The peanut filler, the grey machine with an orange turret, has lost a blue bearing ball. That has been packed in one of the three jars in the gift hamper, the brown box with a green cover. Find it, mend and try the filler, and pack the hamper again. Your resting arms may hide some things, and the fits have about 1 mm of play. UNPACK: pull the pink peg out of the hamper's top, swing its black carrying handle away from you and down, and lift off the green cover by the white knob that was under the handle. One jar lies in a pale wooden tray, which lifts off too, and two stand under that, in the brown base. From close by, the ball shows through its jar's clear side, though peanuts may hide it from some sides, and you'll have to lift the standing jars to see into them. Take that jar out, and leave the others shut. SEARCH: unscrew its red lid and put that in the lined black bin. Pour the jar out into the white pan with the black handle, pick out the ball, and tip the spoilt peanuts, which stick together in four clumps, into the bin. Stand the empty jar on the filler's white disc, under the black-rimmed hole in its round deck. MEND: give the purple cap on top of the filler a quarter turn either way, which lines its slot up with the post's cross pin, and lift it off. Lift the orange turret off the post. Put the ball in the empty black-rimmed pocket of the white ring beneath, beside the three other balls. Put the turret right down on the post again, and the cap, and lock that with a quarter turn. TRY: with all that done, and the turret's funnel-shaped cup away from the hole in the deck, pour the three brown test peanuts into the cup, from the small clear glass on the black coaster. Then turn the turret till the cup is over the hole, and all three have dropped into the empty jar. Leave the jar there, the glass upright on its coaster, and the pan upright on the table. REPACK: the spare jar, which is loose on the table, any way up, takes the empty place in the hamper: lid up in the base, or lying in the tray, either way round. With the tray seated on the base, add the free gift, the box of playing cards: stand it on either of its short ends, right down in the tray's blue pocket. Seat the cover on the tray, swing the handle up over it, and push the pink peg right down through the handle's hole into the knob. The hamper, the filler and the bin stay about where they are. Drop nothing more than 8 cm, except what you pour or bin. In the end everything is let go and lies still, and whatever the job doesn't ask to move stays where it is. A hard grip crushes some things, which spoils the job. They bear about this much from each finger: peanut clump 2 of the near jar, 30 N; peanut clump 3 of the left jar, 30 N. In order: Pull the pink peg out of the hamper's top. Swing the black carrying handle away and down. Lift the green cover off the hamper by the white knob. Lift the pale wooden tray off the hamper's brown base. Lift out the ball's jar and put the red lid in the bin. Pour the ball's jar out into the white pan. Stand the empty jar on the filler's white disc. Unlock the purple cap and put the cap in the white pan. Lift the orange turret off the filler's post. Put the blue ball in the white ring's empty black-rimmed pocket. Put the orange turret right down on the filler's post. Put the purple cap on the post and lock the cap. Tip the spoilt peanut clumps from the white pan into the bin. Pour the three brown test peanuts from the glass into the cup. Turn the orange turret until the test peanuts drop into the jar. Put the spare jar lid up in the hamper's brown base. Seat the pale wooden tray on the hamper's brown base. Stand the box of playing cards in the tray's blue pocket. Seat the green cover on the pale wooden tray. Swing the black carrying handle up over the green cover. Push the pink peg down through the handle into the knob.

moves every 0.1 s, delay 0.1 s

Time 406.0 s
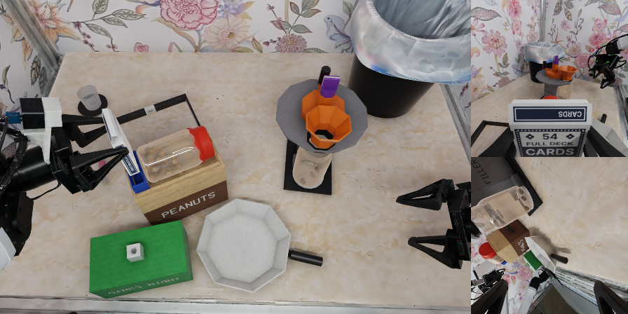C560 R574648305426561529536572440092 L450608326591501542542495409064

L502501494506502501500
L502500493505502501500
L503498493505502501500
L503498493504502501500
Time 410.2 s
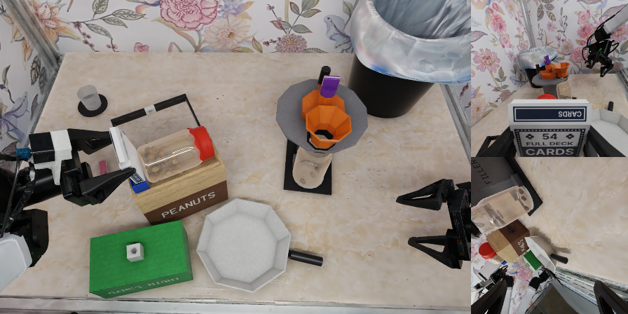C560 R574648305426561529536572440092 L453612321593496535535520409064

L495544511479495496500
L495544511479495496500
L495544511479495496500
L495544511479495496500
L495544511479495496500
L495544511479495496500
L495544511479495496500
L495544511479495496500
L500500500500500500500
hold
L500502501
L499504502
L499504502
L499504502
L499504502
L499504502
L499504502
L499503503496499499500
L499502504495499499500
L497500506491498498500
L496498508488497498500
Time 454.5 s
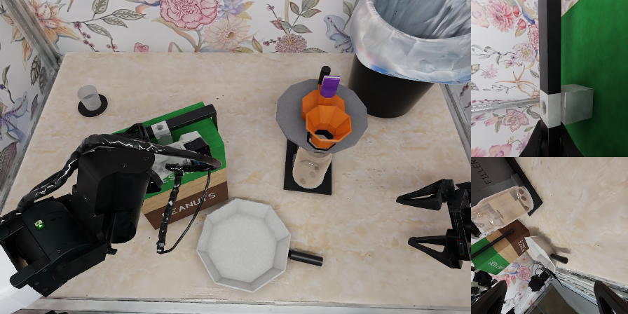C560 R574648305426561529536572440092 L457609330494536593513593465016

L501502496
L500502496
L500502497
L500502498
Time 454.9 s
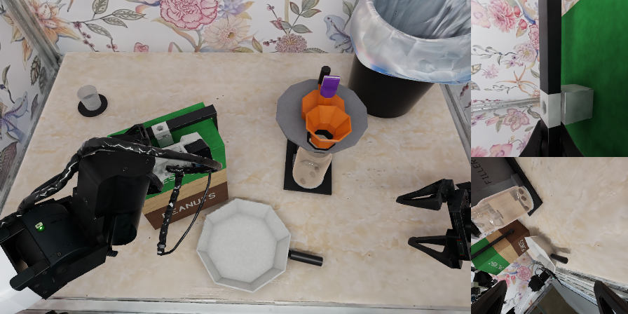C560 R574648305426561529536572440092 L457608329494535593513593466016

L499502498
L499502498
L499502499
L499502499
L499502499
L499502499
L499502499
L499502499
L499502499
L499502500
L499502500
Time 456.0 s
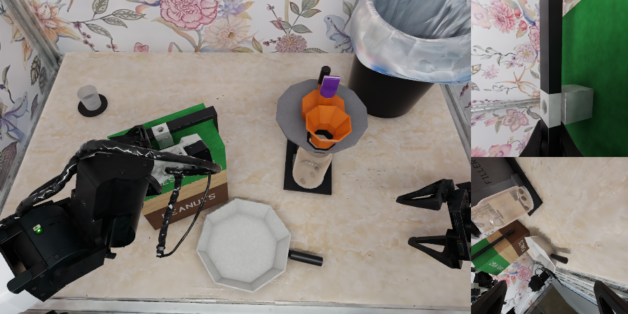C560 R574648305426561529536572440092 L458608329495535593514593466016

L499502500
L499499500
L499497500
L499497500499500500514
L499496501500500500513
L500496501500500501508
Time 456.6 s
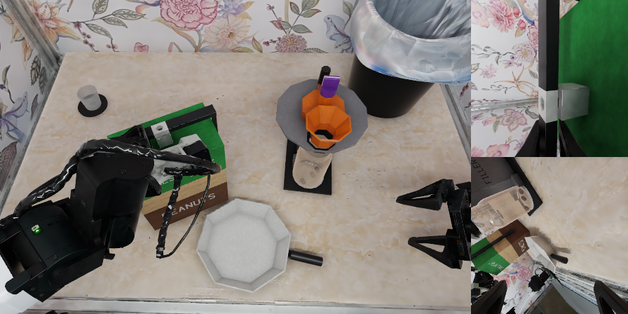C560 R574648305426561529536572440092 L457609328496538593515592463029

L501493504
L500493504
L500493504502500502500
L501494504502500502500
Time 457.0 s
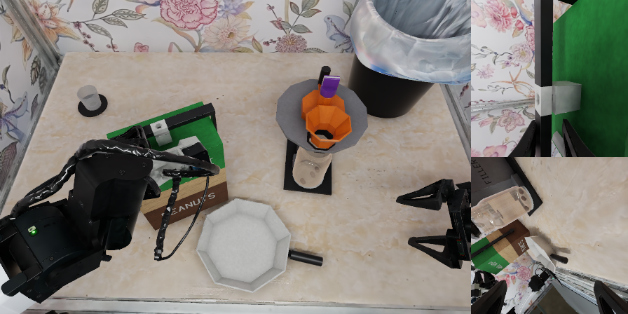C560 R574648305426561529536572440092 L457609328496538592516592463029

L501494504502500502500
L502492495
L502490486
L502488477
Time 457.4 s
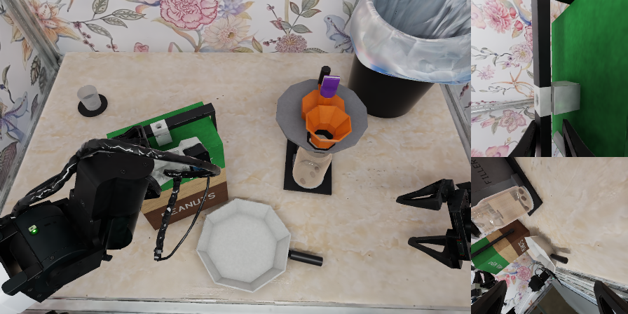C560 R574648305426561529536572440092 L458609327496538592512592463029

L499487472502498498500
L493482479503495496500
L489477487503492494500
L487469497503490491500
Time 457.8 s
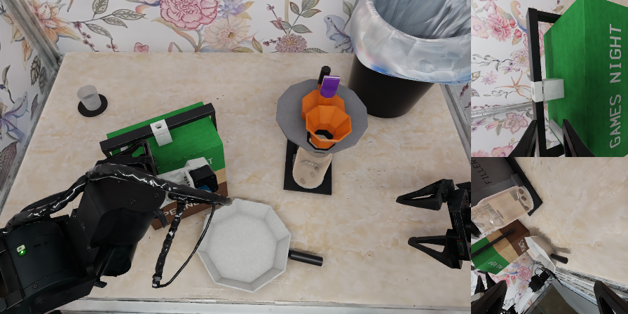C560 R574648305426561529536572440092 L461607319499539592510592461029

L487463503503490489500
L486455512503489487512
L483450519503488485512
L481446526502487482507
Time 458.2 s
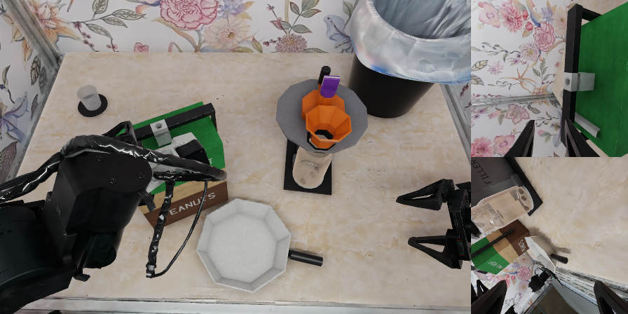C560 R574648305426561529536572440092 L457592322493538592523591465040

L481445530501487480500
L479453532498486479500
L479462532496486478500
L477480528493486479500
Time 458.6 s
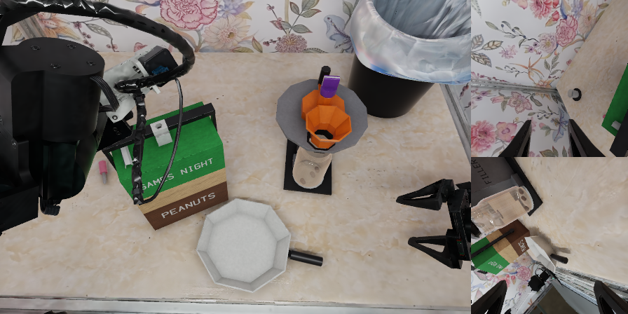C560 R574648305426561529536572440092 L451575332487538591543585471040

L477493525491486479500
L476511518489486480500
L477521515488485480500
L477533510486484481500
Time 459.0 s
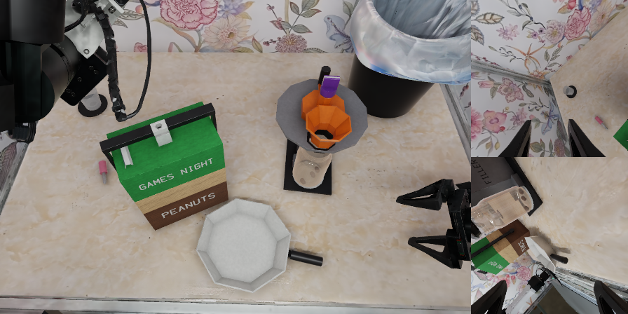C560 R574648305426561529536572440092 L442571341481549585563573472040

L477538509486483481500
L478542506486484482500
L479543504488484483500
L486534503491487486500
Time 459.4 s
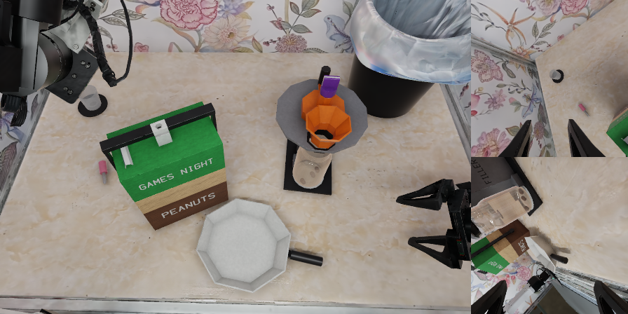C560 R574648305426561529536572440092 L433584343476567571579556474040

L488538503491487487500
L487541504490487488500
L486541504490487489500
L485543504490487489500
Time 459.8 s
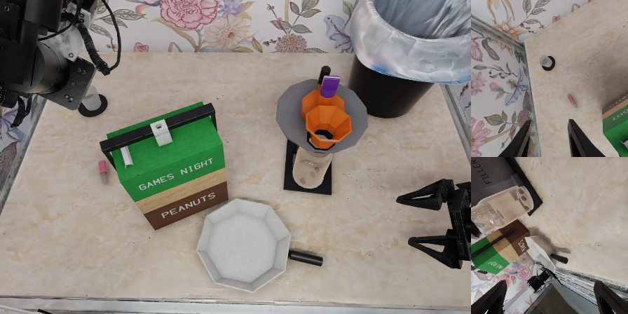C560 R574648305426561529536572440092 L429593343475575561586546478040

L486545503491487489500
L486543503491487490500
L487544504492487490500
L487543506493487489500
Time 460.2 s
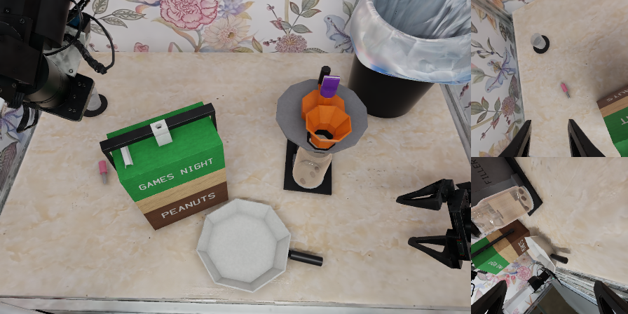C560 R574648305426561529536572440092 L425606343475584548592536484040

L487544505492487490500
L487545507493486490500
L488546507493486490500
L488546506493486490500
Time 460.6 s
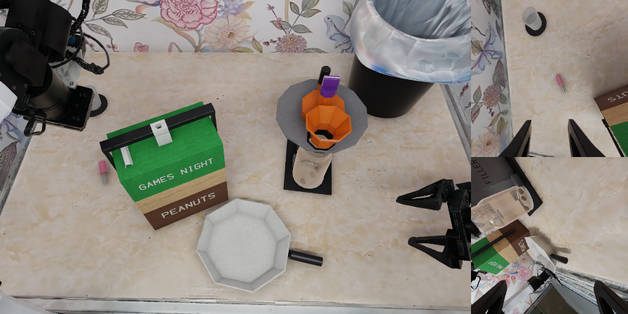C560 R574648305426561529536572440092 L420619342478591535596527492040

L487546506493486490500
L488547506493486490500
L489547505492486491500
L490548507492486490500
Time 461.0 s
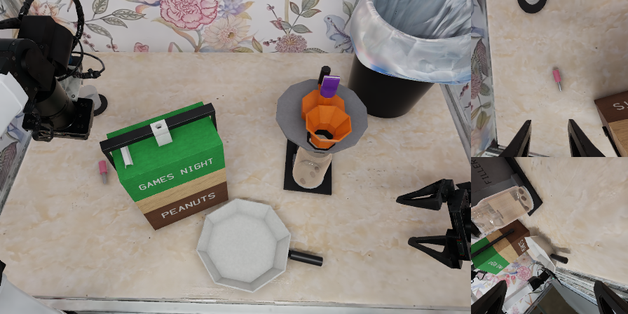C560 R574648305426561529536572440092 L416634343483596521599517503040

L491549508492486490500
L491547507492486490500
L494545507492487491500
L497540508494488491500
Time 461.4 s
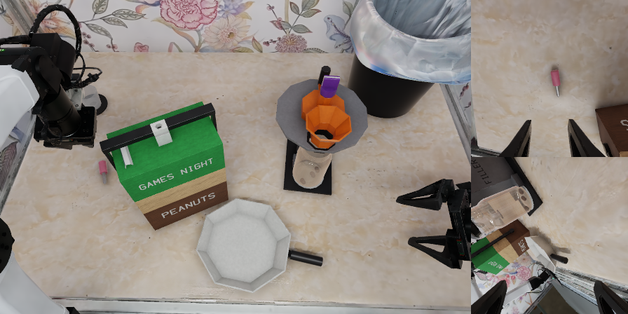C560 R574648305426561529536572440092 L414646345489599511599510513040

L499535508495489492500
L499529508496490493500
L498524507497491494500
L498519507498493496500
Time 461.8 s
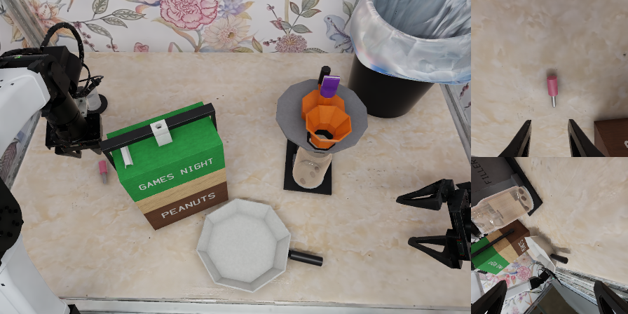C560 R574648305426561529536572440092 L414656346495600502598504521040

L498514507500494497500
L498511507500494497500
L498511506500494497500
L498512506499494498500
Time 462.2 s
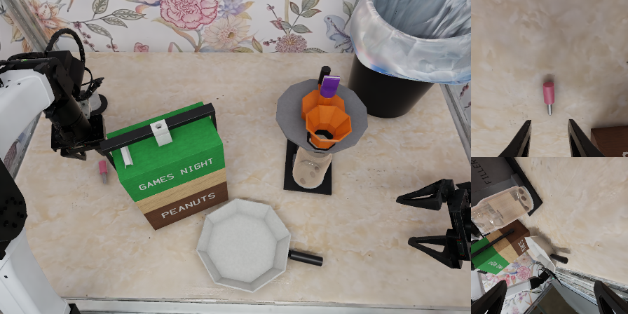C560 R574648305426561529536572440092 L414660348499600501597501525040

L498513505499495498500
L497511505499496498500
L497508504500496499500
L496505503500497499500
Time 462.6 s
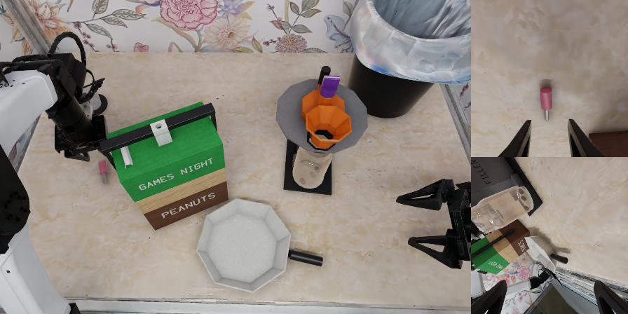C560 R574648305426561529536572440092 L415663348501600499596500528040

L496504502501497500500
L496504502
L496504502
L497504500
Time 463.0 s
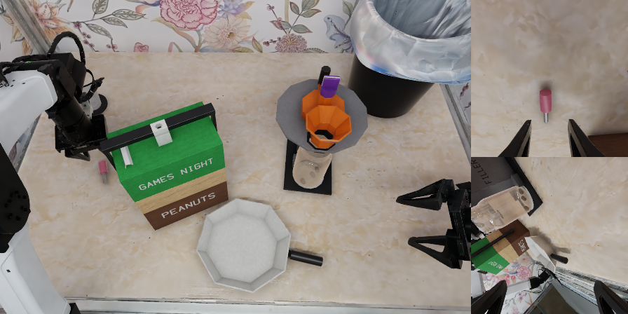C560 R574648305426561529536572440092 L414663349501600501596499529040

L498504499
L499504498
L500504498
L500503497
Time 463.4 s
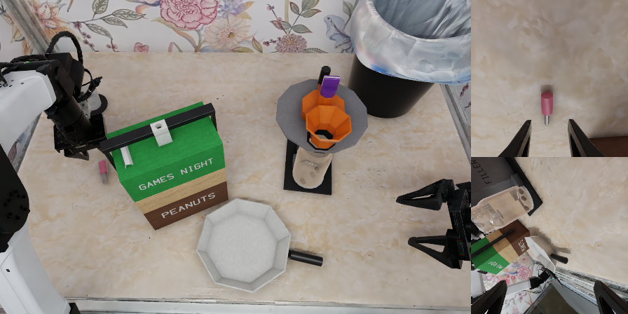C560 R574648305426561529536572440092 L414663350501600501595499530040

L500502497
L500502497
L500501498
hold
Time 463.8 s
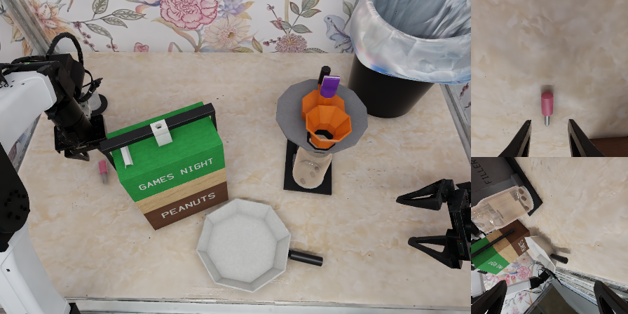C560 R574648305426561529536572440092 L414664349501600501595499530040

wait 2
L500503499
L500506499
L499512500
L499516501
L499513502
